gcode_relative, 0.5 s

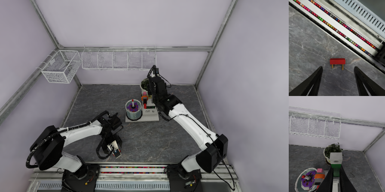R 409 -133 370, 95 0 -30, 3 -99 10, 16. L 116 120 60, -31 -21 -93, -57 82 0, 73. Camera -132 -64 886, 64 0 -77, 0 -100 0

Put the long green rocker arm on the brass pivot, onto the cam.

T1 G91 G1 X-1.0 Y11.6 Z-2.7 A-5.9 B-0.2 C0.1 S0.0
T2 G91 G1 X0.0 Y0.0 Z0.0 A0.0 B0.0 C0.0 S73.2
